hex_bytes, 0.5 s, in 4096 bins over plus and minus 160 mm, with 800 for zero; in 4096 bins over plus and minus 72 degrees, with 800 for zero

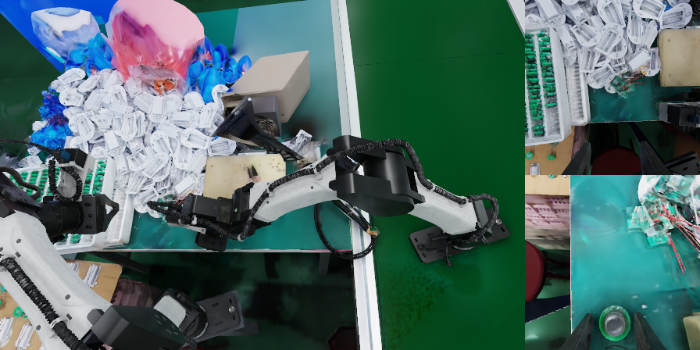R -266 741 234, -62 78 9, 14 -1 99, 38. L -402 533 229, 4 87 49, 100 0 -8, 44. Camera 755, -14 88 46, 99 15 0

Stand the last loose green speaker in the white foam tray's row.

8037F47FD8007FE805A5D80080080080080080086F
